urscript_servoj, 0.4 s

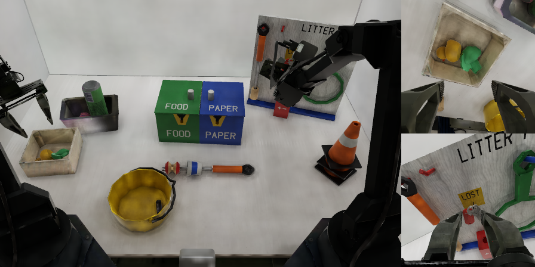R joints 12 23 30 40 -51 -5, 545 -265 201, 94 -29 -16, -33 -90 -30, 34. L joints 29 22 9 -12 75 2, 342 437 136, -13 -29 -95, 53 -83 18, 65. Camera -257 -6 697, 72 1 -70, 1 -100 0
servoj([0.2151, 0.3988, 0.5316, 0.6931, -0.8962, -0.0913]) # right
rq_move(125) # right
servoj([0.5108, 0.3904, 0.1496, -0.2105, 1.3057, 0.0398]) # left
rq_move(6) # left

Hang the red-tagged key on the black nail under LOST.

servoj([0.2097, 0.4163, 0.5186, 0.6864, -0.8941, -0.0900]) # right
rq_move(148) # right
rq_move(0) # left
